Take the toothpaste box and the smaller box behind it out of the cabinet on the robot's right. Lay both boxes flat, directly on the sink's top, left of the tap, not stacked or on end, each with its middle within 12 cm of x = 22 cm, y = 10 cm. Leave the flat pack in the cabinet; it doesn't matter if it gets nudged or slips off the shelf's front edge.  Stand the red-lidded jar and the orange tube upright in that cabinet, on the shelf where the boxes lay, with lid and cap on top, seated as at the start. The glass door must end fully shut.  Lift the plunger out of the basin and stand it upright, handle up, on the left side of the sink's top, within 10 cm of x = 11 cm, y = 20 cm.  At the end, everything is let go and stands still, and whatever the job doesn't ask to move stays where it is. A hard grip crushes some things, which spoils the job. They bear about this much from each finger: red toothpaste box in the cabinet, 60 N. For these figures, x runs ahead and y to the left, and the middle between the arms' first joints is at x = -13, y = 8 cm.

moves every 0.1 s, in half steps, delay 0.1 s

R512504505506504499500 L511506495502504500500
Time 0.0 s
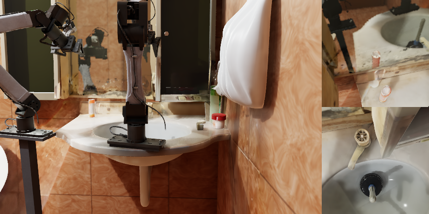C511 R484506555514588546597498474092 L401504579525554581596498472092

R523510509511510495500 L521512493502508500500
R555532504518522491500 L548532477502520500495
R584540497528534487500 L572542465505530497495
R615550489534546481500 L599556450507540494492
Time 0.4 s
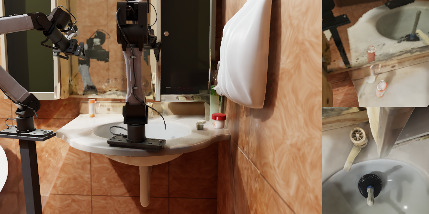C511 R489514554518588545594498467092 L407511575531557576592500462088

R632554491541552473500 L614562444508544492494
R643560492542554471500 L624564443508548490492
R647560493541556469500 L626562445507548488495
R649554495543556466500 L630560444507550486492
